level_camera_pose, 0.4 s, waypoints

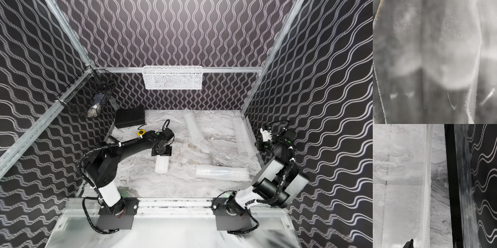R 467 679 379, 4 82 58, 100 -1 -6, 35. L -156 754 347, -3 99 13, 100 2 1, 77. Camera 800, 0 78 63, 100 0 0
R617670345504582558600499494035 L461689337497599513600502501077

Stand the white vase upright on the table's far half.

R593655342497578563599510492044 L459664350504584554600497497036
